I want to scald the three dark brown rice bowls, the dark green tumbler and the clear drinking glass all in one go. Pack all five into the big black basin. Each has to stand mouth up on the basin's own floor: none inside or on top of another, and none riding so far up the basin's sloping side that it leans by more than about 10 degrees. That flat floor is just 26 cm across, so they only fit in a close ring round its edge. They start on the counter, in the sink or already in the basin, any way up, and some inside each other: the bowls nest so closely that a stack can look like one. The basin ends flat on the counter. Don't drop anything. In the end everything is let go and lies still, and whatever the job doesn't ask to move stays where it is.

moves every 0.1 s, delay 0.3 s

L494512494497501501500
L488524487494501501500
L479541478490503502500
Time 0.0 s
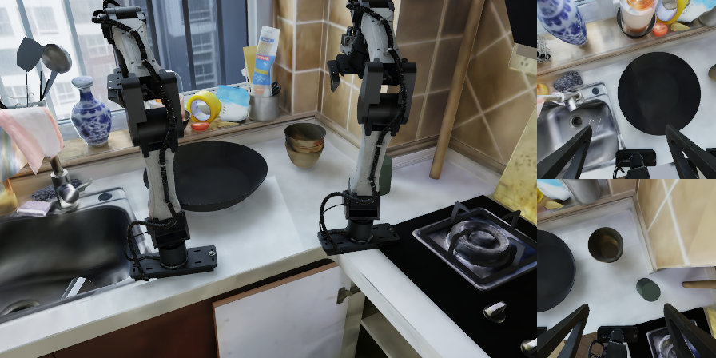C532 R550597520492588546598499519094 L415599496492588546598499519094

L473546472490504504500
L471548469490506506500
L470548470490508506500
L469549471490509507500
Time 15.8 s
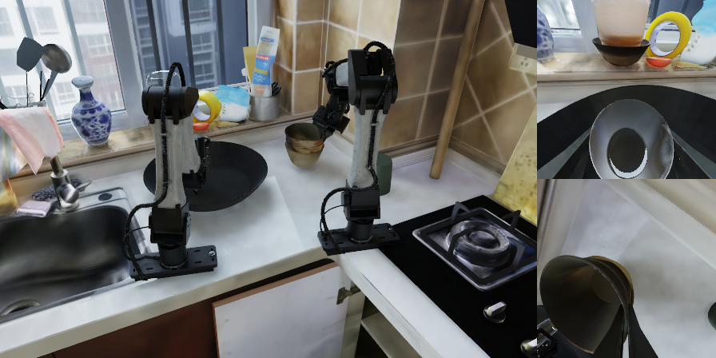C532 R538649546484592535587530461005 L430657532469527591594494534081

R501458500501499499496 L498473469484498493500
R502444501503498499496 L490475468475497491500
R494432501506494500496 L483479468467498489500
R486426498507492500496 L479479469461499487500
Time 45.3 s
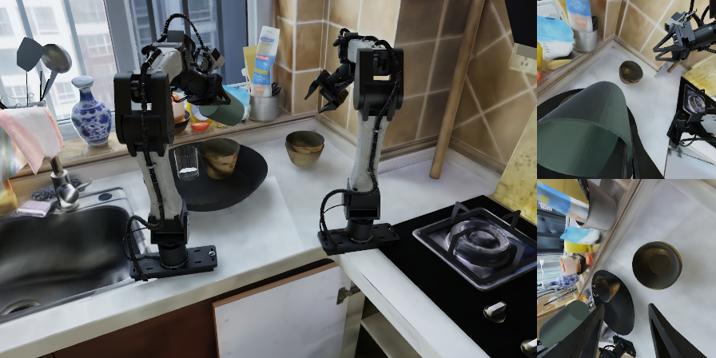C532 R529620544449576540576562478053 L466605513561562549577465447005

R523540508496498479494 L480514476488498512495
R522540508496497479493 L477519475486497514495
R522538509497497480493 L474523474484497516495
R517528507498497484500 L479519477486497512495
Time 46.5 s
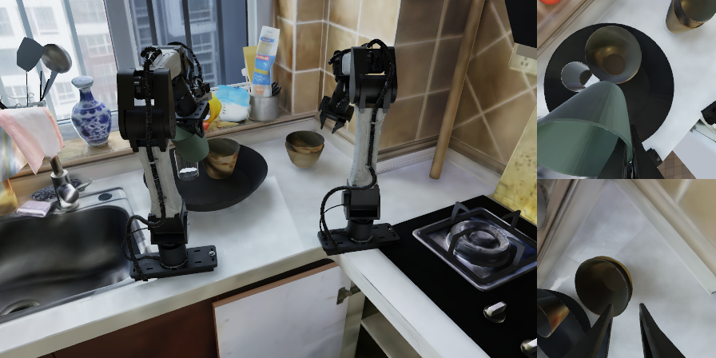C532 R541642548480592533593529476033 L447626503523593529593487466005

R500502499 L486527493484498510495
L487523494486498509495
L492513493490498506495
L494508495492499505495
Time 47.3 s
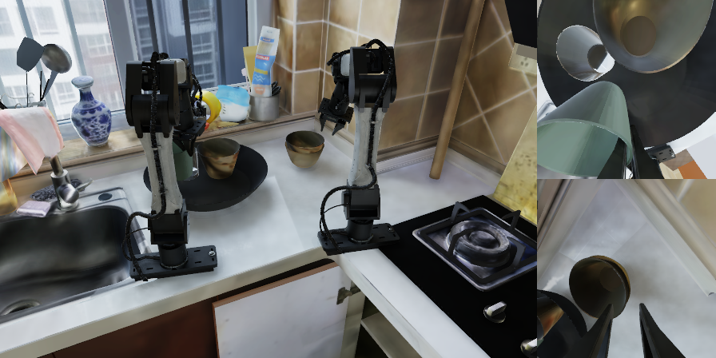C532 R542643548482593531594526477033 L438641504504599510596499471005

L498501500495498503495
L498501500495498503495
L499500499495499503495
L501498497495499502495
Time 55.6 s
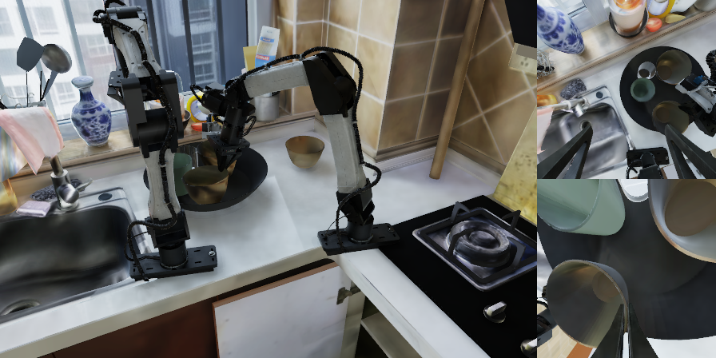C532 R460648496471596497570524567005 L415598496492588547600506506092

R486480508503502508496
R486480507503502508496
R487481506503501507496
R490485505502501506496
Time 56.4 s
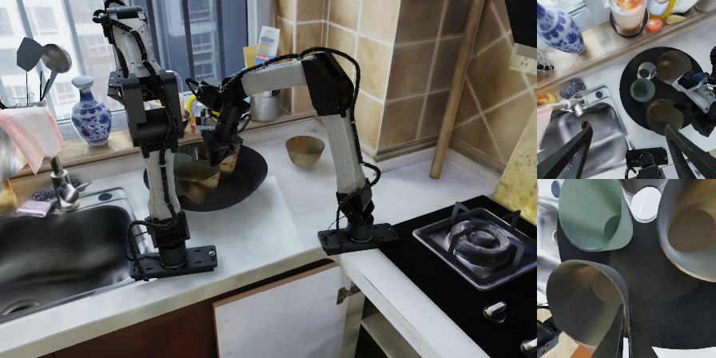C532 R455645498465594501570525567005 L415598496492588547600505507092

R500496499
R500496499
R500496499
R500496498
R500496498
R500497498
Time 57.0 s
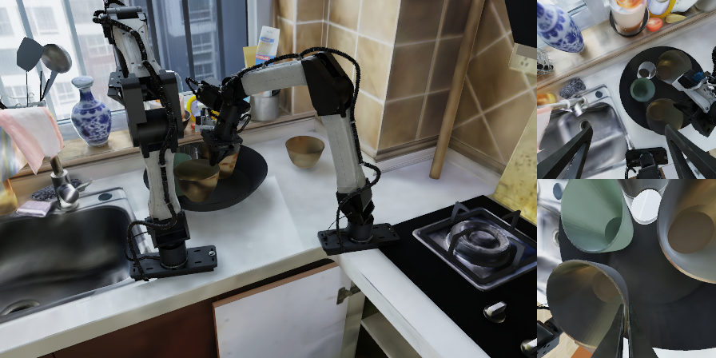C532 R455645498465594501569526567005 L415599496492588546600505507092

hold
hold
hold
hold
hold
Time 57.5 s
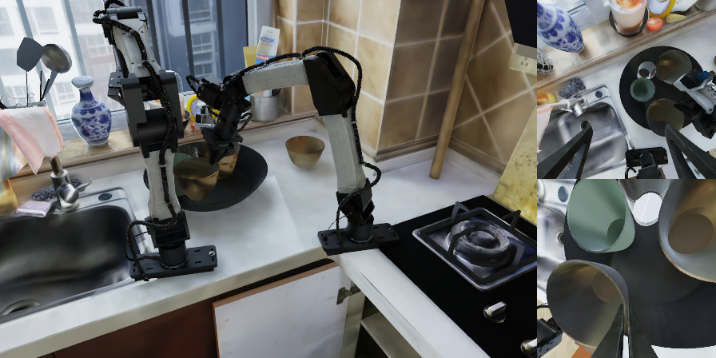C532 R455644498463593501569526567005 L415599496492588546600505507092

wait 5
R500510501503500500496
R500517501505501501496
R500519501506501501496
R501520501505501500496
R498516503506501500496
R498513505506502500496
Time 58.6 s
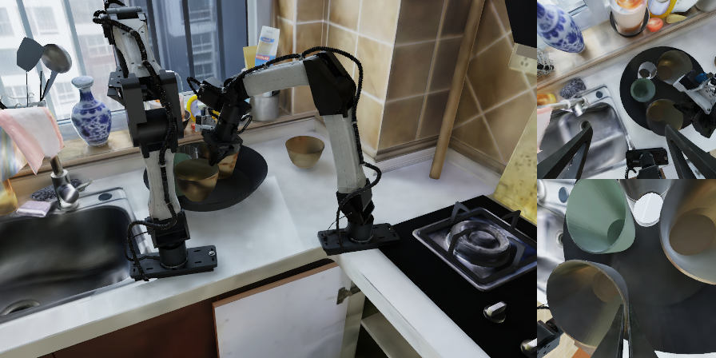C532 R455646498462593502569527568005 L415599496492588547600505507092

R500511505505502500496
R499510504504502499496
R497508504504502499496
R496509504504502498496
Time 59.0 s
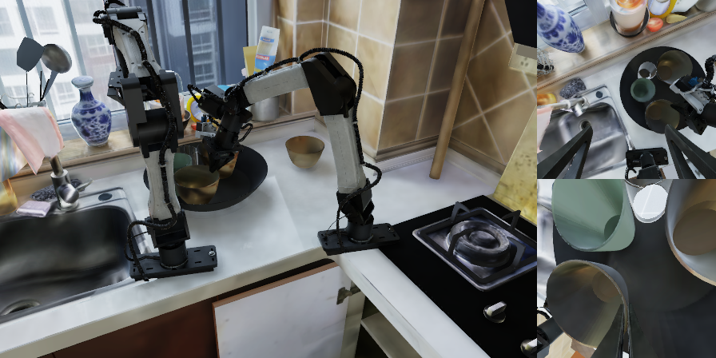C532 R454650497461592503568526569005 L415599496492588547600505507092

R495511504503502498496
R496512504503502498496
R497514505502502497496
R497514505502502497496
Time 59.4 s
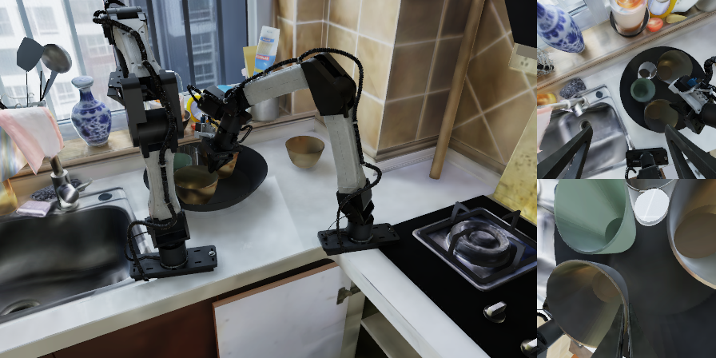C532 R453650497460592504567526569005 L415599496492588547600505507092

R498514504502502497496
R498514504502502497496
R499514504502503497496
R499514504502503496496
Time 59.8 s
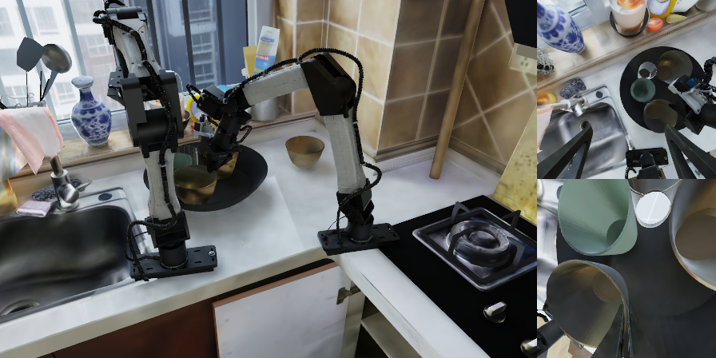C532 R453650497459591505567526570005 L415599496492588547600505507092

R500514503501502496496
R501513502500502497496
R501507502
R501501501
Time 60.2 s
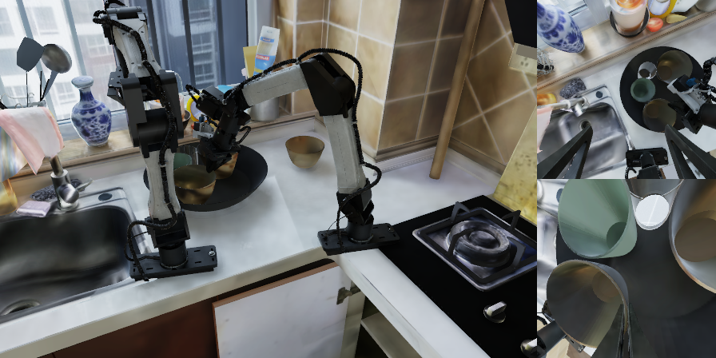C532 R452651498460591506568525569005 L415599496492588547600505507092

hold
R502501499
R502501499
R502501499
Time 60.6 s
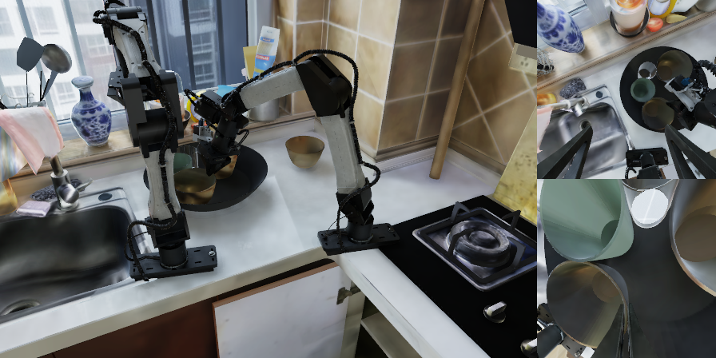C532 R452653498461592507569524568005 L415599496492588547600505507092

R502501499
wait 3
R501500500500499499516
R501499500500499499516
R501499499500499499513
R502500499
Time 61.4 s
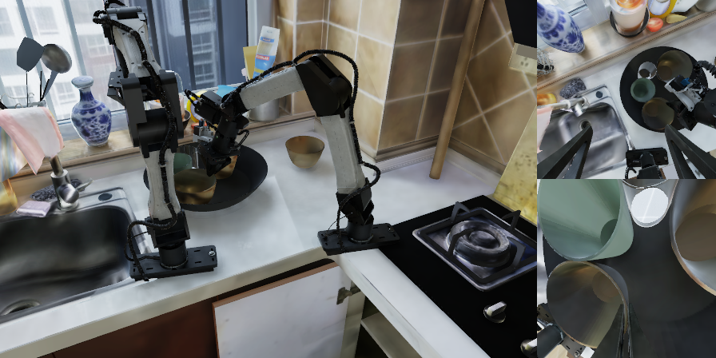C532 R452653498462592507569524568006 L415599496492588547600505507092

R506489502
R511478505501500498500
R524473513504500495500
R535469522508499492500
R549473532511499489500
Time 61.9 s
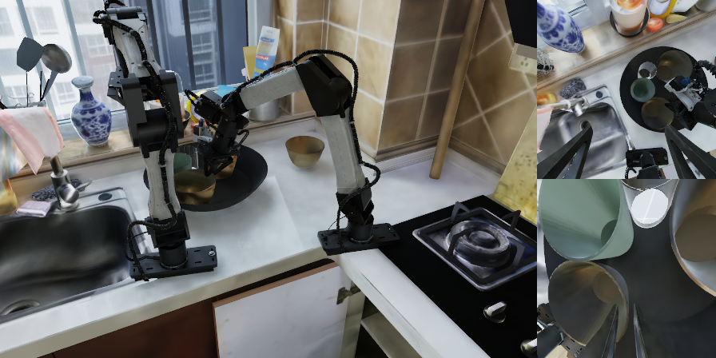C532 R452653498462592507569524568020 L415599496492588547600505507092

R559480539513498486500
R565487541513498484500
R568493540513497483500
R570497538512497482506
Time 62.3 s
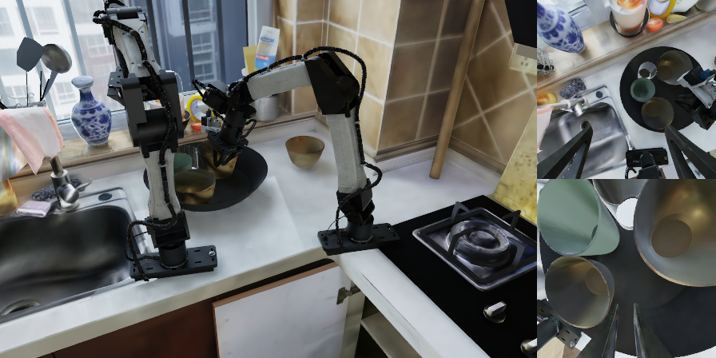C532 R460647504466593512571517569020 L415599496492588547600505507092

R571500535512496480506
R571502535511496480506
R570503535511496480500
R568506535511496480500
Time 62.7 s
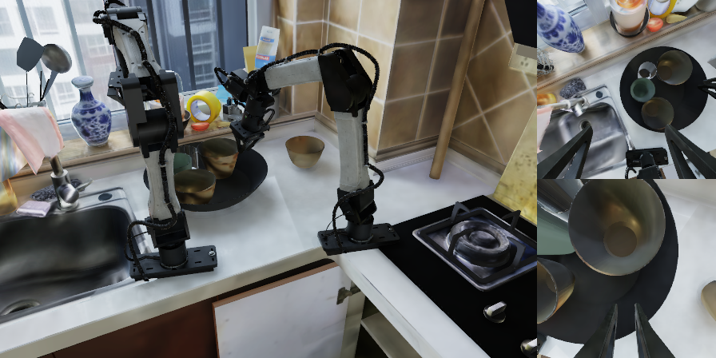C532 R478644519476594524573501569024 L415599496492588547600505507092

R564509536512496480500
R553509532511495483500
R543506529510496485500
R527501519508496490500
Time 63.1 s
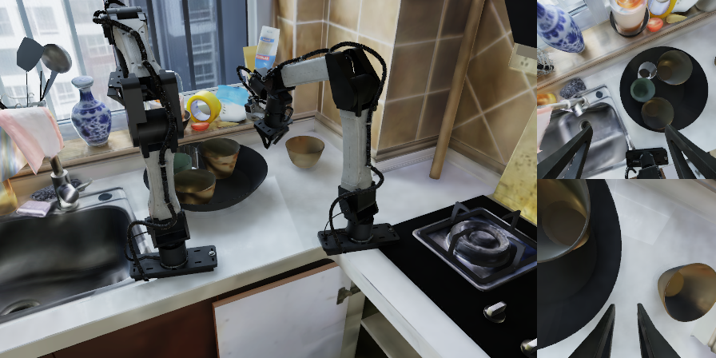C532 R498646530491594532572483568028 L415599496492588547600505507092

R515498512506497493500
R509499505504497495500
R508498502503498496500
R508499501502499496500
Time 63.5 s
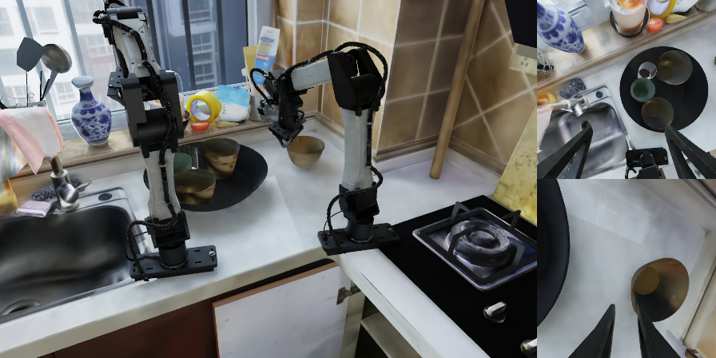C532 R509649538500592539568471568028 L415599496492588547600505507092

R508498500501500496500
R507497501501500497500
R506497500
R504498499
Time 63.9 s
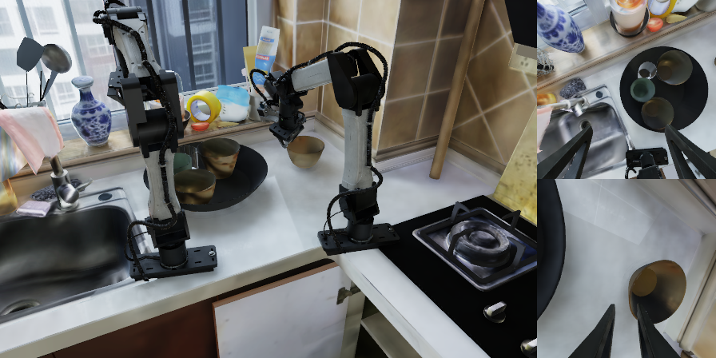C532 R509649539501591541565469569028 L415599496492588547600505507093

R502500499
R501502498
R501502498
R501502498
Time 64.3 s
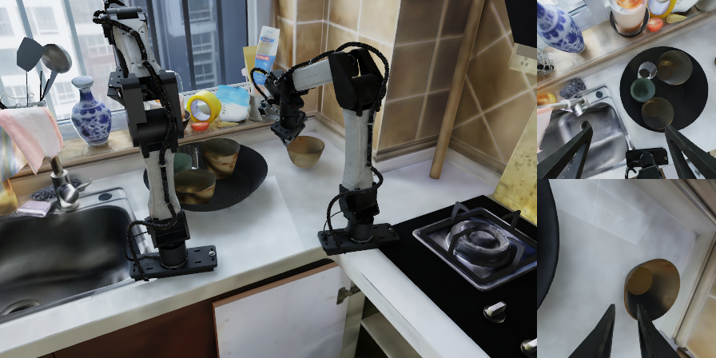C532 R510648539503591542565466568028 L415599496492588547600505507093

R501502498
R501502498
R501502498
R501502498
R500502499
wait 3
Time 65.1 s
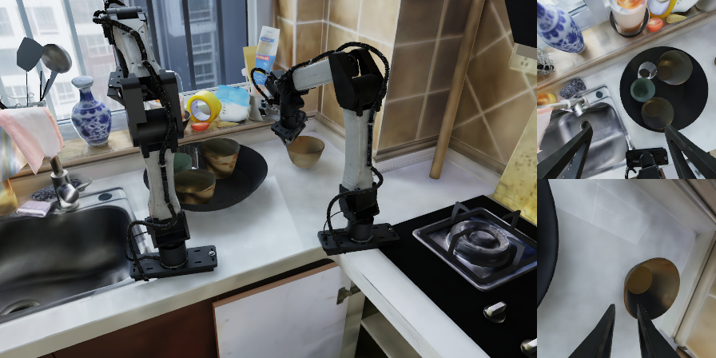C532 R511648539503591542565466568028 L415599496492588547600505507093

R502511501
R503520501
R503521503500501501500
R500518508
R496514513503500503500
R496515513503500502500
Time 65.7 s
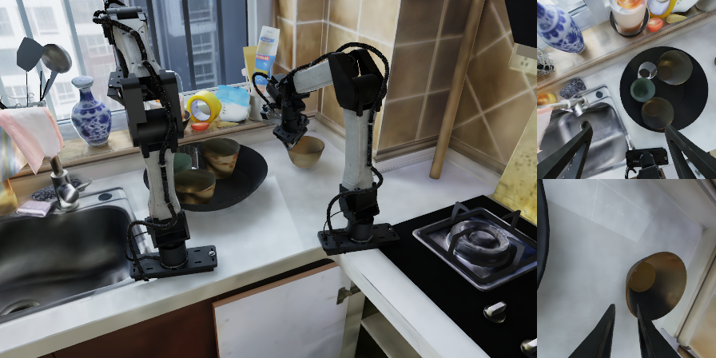C532 R513652537505592539565467569028 L415599496492588547600505507093

R495516511
R495516509
R496515509
R497514510
